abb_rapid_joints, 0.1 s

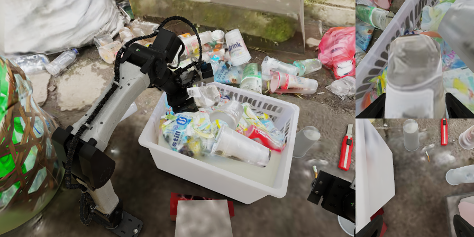R joints -13 77 98 -83 -6 -12, 277 -277 302, 47 -1 -88, 0 -100 1, 94. L joints -2 101 107 -72 29 46, 394 135 261, 34 -49 -80, -81 -58 1, 78. Camera 20 -15 832, 44 24 -87, 46 -89 -1
T_ROB_R: MoveAbsJ [-13.3,77.1,97.6,-83.0,-5.9,-12.1], vmax, fine, tool0;
T_ROB_R: g_MoveTo 94.0;
T_ROB_L: MoveAbsJ [-2.0,101.1,107.5,-72.4,29.0,46.1], vmax, fine, tool0;
T_ROB_L: g_MoveTo 78.4;

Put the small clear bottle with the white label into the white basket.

T_ROB_L: MoveAbsJ [-2.0,100.8,107.6,-72.9,29.2,46.2], vmax, fine, tool0;
T_ROB_L: g_MoveTo 78.2;
